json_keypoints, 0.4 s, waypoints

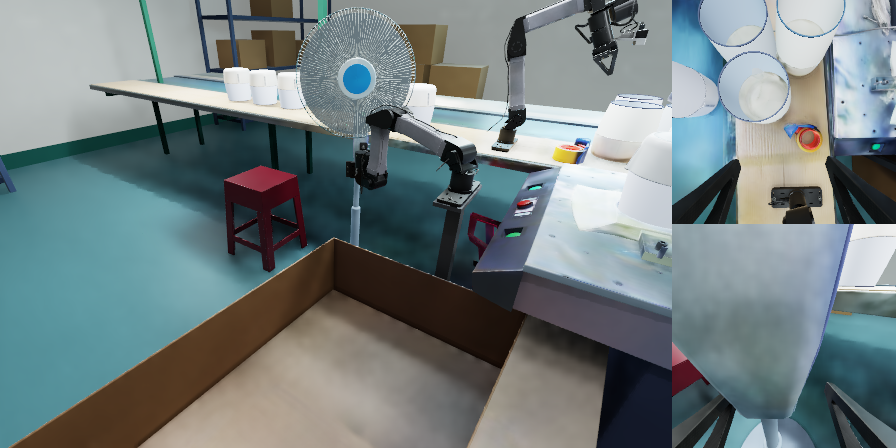R -488 -43 -85, -51 86 -7, 86 51 1, 91. L 270 354 310, 47 0 -88, -1 -100 0, 92. Camera 231 -1288 421, -49 72 -49, 82 57 1
{"right": {"points": [-426.3, -146.3, -76.2, -535.5, -72.0, -85.2, -439.7, -14.9, -83.8]}, "left": {"points": [213.1, 354.6, 416.1, 269.3, 298.1, 310.4, 269.9, 410.1, 310.2]}}

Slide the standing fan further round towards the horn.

{"right": {"points": [-440.4, -135.4, -71.5, -553.0, -65.7, -73.9, -459.4, -4.4, -72.2]}, "left": {"points": [213.0, 354.6, 416.2, 269.2, 298.0, 310.5, 269.9, 410.0, 310.3]}}
